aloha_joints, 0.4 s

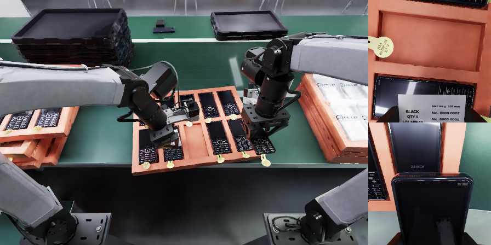R joints 23 92 71 -75 -1 13, 231 -205 99, -12 -3 -99, 16 -99 1, 55. L joints -42 95 63 -39 14 31, 240 44 69, 7 -37 -93, -97 -25 3, 64. Camera -76 3 548, 61 1 -79, 0 -100 -1
[-0.739, 1.665, 1.102, -0.689, 0.243, 0.535, 0.70, 0.399, 1.610, 1.235, -1.303, -0.010, 0.233, 0.59]

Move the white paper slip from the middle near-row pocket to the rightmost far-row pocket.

[-0.408, 1.333, 0.760, -0.555, 0.613, 0.879, 0.65, 0.691, 1.808, 1.463, -1.323, -0.042, 0.519, 0.48]
